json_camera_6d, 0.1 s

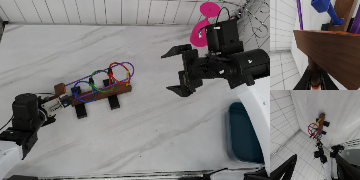R 97 -53 633, -67 3 74, 19 97 14, 90. L -325 42 804, -3 -41 91, 38 84 39, 20. Camera 849, 6 -42 -90
{"right": {"position": [0.097, -0.053, 0.633], "rotation": [0.719, -0.235, 0.654, 0.195, 0.972, 0.135], "gripper": 0.090}, "left": {"position": [-0.325, 0.042, 0.804], "rotation": [0.923, -0.364, -0.128, 0.384, 0.837, 0.390], "gripper": 0.020}}

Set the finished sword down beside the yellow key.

{"right": {"position": [0.097, -0.053, 0.633], "rotation": [0.718, -0.236, 0.655, 0.196, 0.971, 0.135], "gripper": 0.090}, "left": {"position": [-0.320, 0.041, 0.800], "rotation": [0.928, -0.363, -0.086, 0.367, 0.849, 0.381], "gripper": 0.007}}
